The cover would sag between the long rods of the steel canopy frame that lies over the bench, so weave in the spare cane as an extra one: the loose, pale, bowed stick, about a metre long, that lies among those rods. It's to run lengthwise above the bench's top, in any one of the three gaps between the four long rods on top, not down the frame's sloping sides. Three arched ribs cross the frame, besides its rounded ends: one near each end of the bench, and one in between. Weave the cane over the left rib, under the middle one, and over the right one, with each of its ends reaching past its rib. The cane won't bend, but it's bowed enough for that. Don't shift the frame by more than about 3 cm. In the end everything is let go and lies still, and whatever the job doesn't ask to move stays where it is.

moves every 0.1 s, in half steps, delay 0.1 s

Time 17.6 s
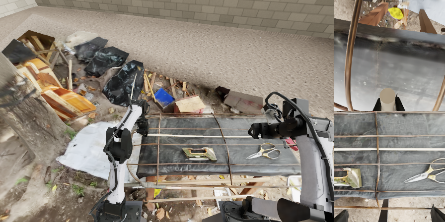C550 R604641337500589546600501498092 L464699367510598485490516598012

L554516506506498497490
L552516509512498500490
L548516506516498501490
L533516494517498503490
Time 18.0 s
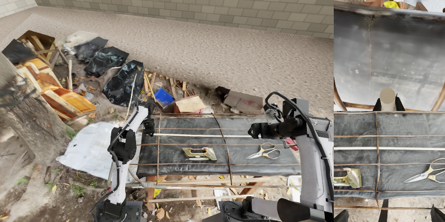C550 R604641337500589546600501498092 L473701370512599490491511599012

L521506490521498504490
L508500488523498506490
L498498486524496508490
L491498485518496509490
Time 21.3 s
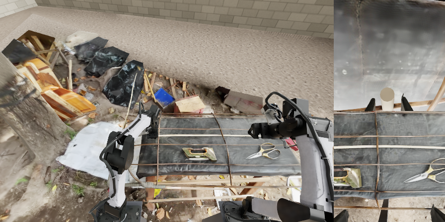C550 R604641337500589546600501498092 L476702367508599509490492599026

L491394504505502495516
L487378508509502492516
L482382511509502492540
L479392510507502493540
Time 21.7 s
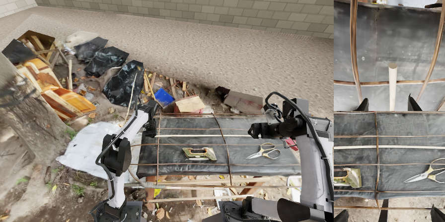C550 R604641337500589546600501498092 L473685365507599509490492599057

L488420510507502495534
L494442513507502495515
L500468510503502495506
L500480510
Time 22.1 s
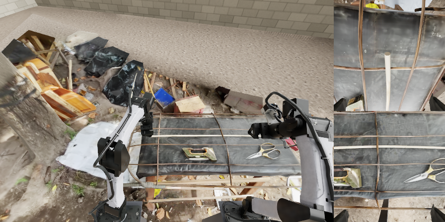C550 R604641337500589546600501498092 L471675365508599511491490599090

L499492508
L501496508
L501496508
L501496508
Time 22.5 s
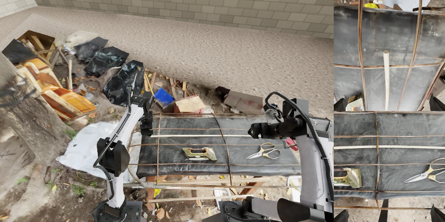C550 R604641337500589546600501498092 L471674365508599511491489599090

L501500508
L501506504
L502510502
L502512502
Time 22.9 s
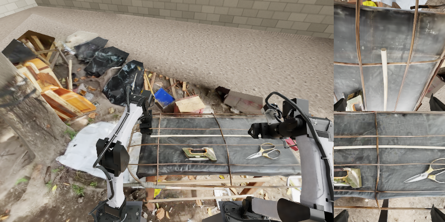C550 R604641337500589546600501498092 L471672366510599513491488599090

L500510502
L500506502
hold
hold
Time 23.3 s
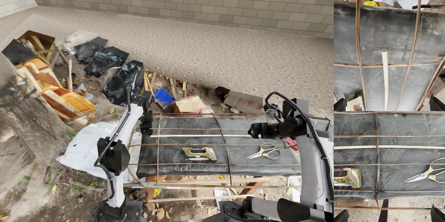C550 R604641337500589546600501498092 L471674366510599511491490599090

hold
hold
hold
hold
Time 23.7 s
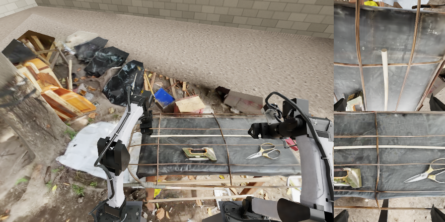C550 R604641337500589546600501498092 L471674366510599511491490599090

hold
hold
hold
hold
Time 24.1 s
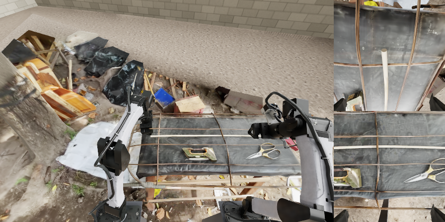C550 R604641337500589546600501498092 L471674366510599511491490599091

hold
hold
hold
hold
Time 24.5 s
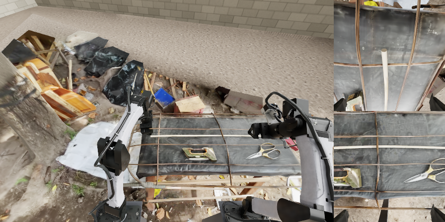C550 R604641337500589546600501498092 L471674366510599511491490599091

done
